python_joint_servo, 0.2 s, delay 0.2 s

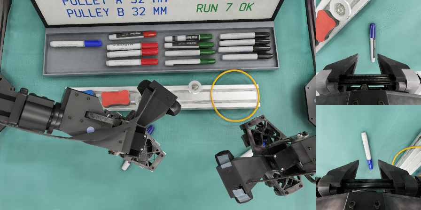R joints 26 -4 39 1 55 1, -127 -215 88, -1 0 -100, 91 42 -1, 45. L joints -14 20 8 2 64 -67, -96 64 77, 3 3 -100, -60 -80 -4, 45. Camera -130 1 681, 20 0 -98, 0 -100 -1
right.servo_j([0.455, -0.077, 0.681, 0.022, 0.957, 0.012])
right.gripper.move(0.045)
left.servo_j([-0.250, 0.348, 0.135, 0.026, 1.117, -1.176])
left.gripper.move(0.045)

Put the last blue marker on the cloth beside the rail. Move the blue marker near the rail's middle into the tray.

right.servo_j([0.466, -0.023, 0.710, 0.022, 0.912, -0.088])
right.gripper.move(0.046)
left.servo_j([-0.265, 0.379, 0.117, 0.017, 1.091, -1.223])
left.gripper.move(0.046)
